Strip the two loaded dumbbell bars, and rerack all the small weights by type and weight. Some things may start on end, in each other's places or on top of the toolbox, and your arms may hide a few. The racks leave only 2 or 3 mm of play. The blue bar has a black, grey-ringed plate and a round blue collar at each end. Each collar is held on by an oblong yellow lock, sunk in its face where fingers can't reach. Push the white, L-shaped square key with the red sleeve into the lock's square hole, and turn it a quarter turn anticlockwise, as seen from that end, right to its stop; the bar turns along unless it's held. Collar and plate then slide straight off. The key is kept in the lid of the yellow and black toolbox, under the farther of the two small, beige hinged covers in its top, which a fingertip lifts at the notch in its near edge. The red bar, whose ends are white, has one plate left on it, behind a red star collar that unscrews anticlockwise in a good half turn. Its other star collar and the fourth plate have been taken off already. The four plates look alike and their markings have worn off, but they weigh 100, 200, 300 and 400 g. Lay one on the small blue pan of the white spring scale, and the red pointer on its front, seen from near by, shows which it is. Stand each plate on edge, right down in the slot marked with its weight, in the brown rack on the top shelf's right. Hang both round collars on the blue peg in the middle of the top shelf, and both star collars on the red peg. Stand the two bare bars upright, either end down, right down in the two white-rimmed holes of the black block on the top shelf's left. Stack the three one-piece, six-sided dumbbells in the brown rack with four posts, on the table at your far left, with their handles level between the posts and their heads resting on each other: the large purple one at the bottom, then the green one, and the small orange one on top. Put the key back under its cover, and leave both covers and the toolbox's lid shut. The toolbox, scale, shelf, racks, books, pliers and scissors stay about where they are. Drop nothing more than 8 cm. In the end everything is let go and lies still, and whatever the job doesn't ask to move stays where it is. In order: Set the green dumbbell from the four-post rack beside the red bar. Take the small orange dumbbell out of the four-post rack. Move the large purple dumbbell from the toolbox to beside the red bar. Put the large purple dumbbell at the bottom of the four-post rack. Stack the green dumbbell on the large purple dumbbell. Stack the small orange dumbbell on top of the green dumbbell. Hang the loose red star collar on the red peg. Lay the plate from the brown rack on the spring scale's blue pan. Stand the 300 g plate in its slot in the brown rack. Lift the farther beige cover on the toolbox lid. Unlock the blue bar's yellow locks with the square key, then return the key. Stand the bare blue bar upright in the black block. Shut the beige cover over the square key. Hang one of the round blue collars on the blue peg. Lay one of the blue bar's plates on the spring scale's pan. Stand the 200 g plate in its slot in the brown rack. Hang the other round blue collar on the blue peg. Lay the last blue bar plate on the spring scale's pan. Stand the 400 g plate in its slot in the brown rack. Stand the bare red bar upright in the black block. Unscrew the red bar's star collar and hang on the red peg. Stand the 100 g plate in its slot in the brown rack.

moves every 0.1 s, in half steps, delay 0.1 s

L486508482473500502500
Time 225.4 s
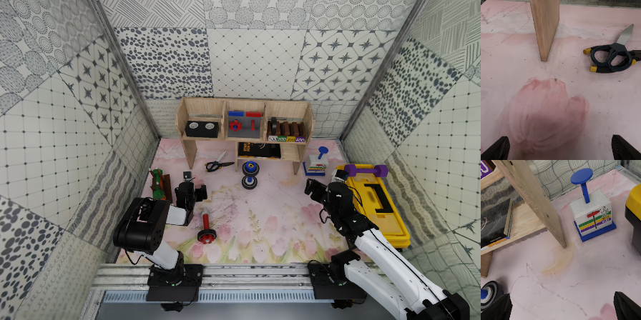C551 R587671362503547588590537477091 L448705380493552585600498509092

L473516462446500507500
L451464474430498506500
L434420486426496505500
L427414482416496500464
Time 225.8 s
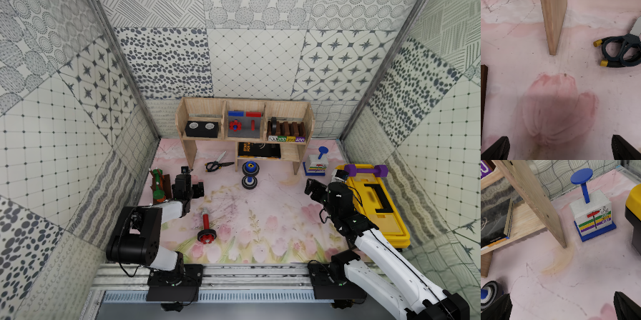C551 R587671362503547588590537477091 L442696383489567573599502513092

L431434463401498494464
L431460444397496487482
L432470432399496480500
L417482420415488477500
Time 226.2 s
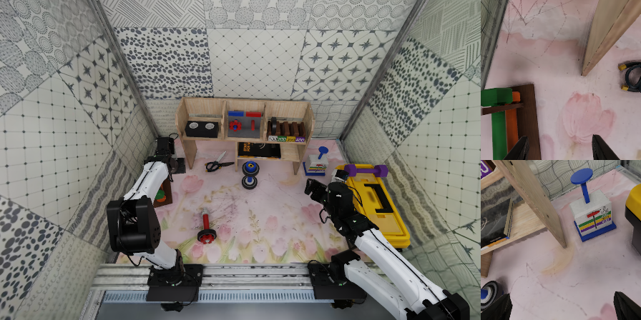C551 R587671362503547588590537477091 L428679390486585550598505517057

L404486420429484475500
L407518427445480478500
L415540446458482480500
L462552460472492484500
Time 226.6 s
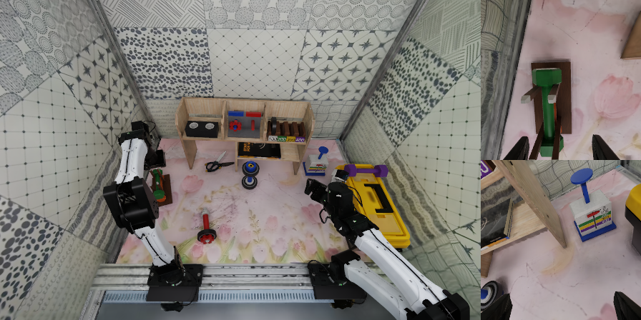C551 R587671362503547588590537477091 L409676384490597524596503529057

L494550477484500488500
L512528486491504492500
L513518489494504494500
L511506494
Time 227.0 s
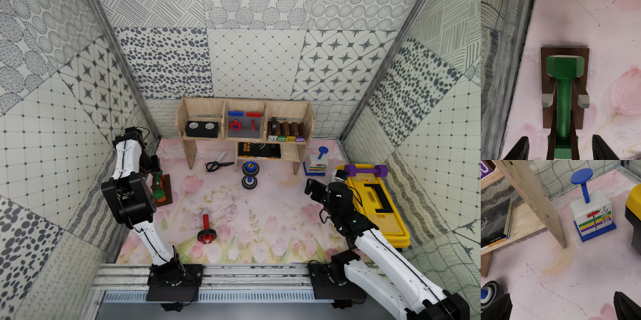C551 R587671362503547588590537477091 L405682381493599515595502532057

L509506495
L509506495
L509506495
L509506495
L508504493
L506504494
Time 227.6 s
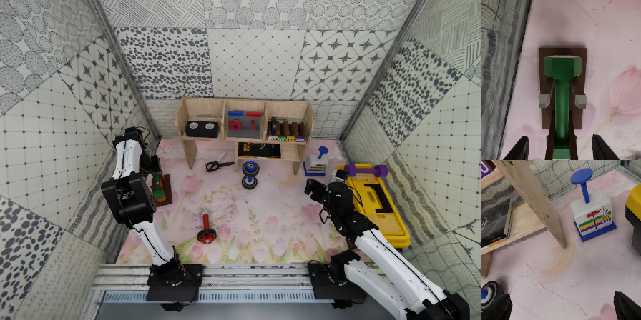C551 R587671362503547588590537477091 L406683381494599515595501531057

L503504495
L501504497
hold
hold
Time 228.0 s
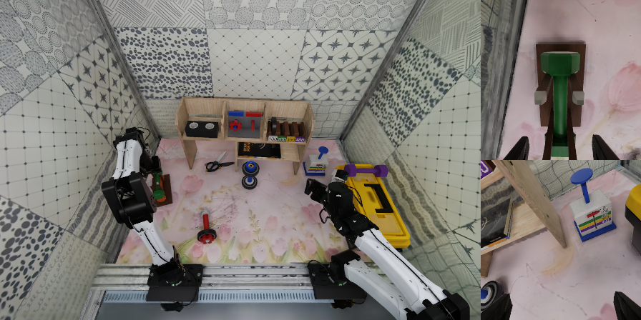C551 R587671362503547588590537477091 L406683380495599514595500530057

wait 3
L494502508507498502500
L488504516512498505500
L488520516512498505500
L488528514514498504500
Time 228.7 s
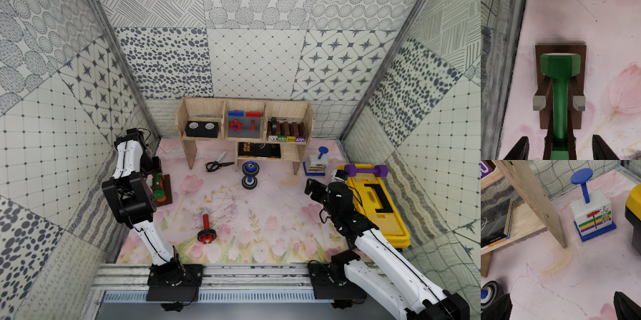C551 R587671362503547588590537477091 L406685381495599514595500530057

L491538511509498501500
L493538511504498501500
L494526513
L493532511
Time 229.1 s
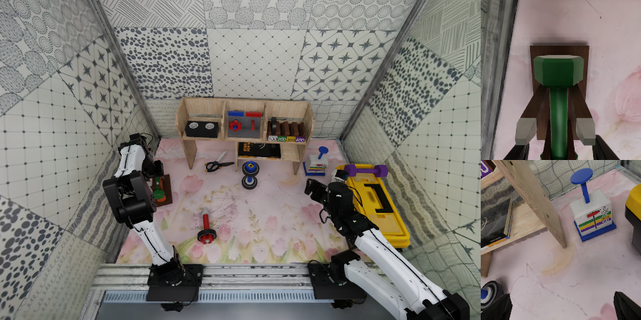C551 R587671362503547588590537477091 L406692381495599515595500530057

L496536508502500499500
L496534508
L497528509
L496522508
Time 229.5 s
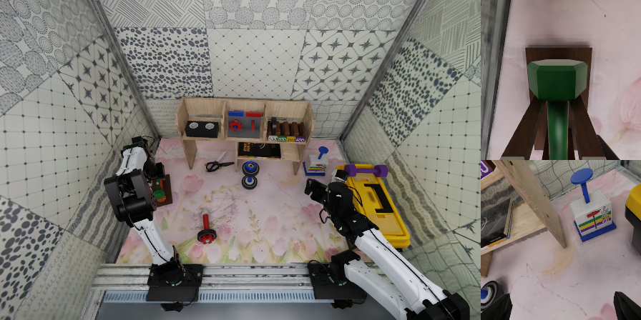C551 R587671362503547588590537477091 L406697382496599514595500530057

L496520508
L496520508
L497520505
L498516507
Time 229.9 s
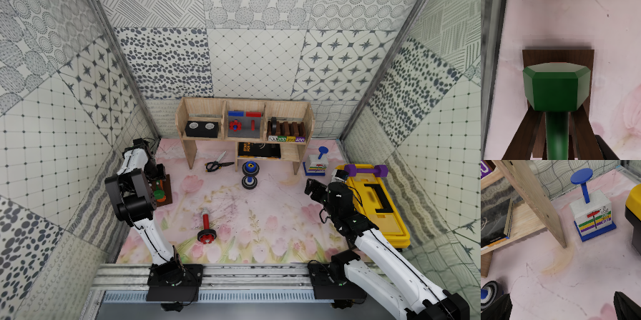C551 R587671362503547588590537477091 L406699382496599515595500530057

L498512507
L496508508
L497506505
L497504503
